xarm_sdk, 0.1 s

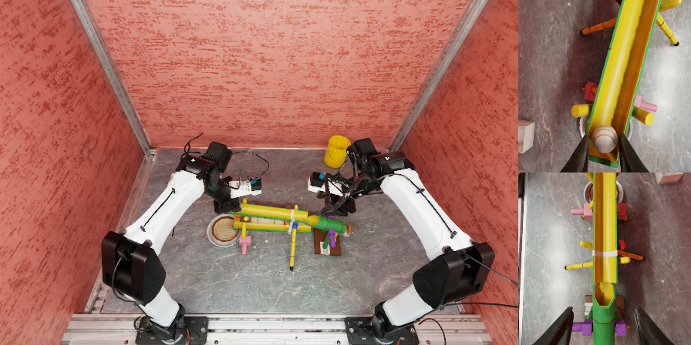R 291 -132 236, 6 58 -81, 100 -9 1, 53. L 313 125 197, 14 -39 -91, -98 -18 -8, 28. Camera -116 61 883, 63 -1 -77, 0 -100 1
right.set_servo_cartesian([291.5, -131.5, 236.2, 179.3, -35.7, 85.5])
right.set_gripper_position(481)
left.set_servo_cartesian([312.9, 124.7, 197.3, -175.2, -23.8, -81.4])
left.set_gripper_position(253)

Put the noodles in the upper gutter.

right.set_servo_cartesian([291.4, -131.5, 236.4, 179.3, -35.7, 85.5])
right.set_gripper_position(484)
left.set_servo_cartesian([312.9, 124.7, 197.3, -175.2, -23.9, -81.3])
left.set_gripper_position(345)
